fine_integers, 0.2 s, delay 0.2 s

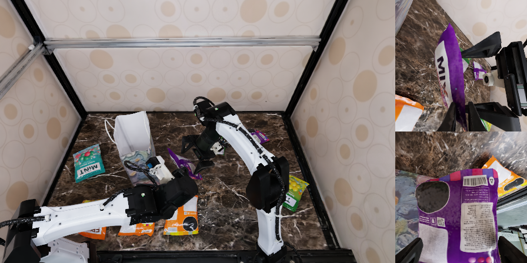R 300 -39 205, -20 50 -84, -87 -48 -8, 93. L 239 -16 235, 86 -22 -46, 22 -65 72, 13. Camera -129 -57 884, 64 -1 -77, -1 -100 0
30004,-3875,20528,-23549,13548,6233,9270,23936,-1607,23464,21360,7818,11343,1288

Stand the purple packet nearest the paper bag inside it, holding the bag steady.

30555,-5291,21356,-23697,13434,6403,9362,23924,-965,27405,20711,8159,11060,666
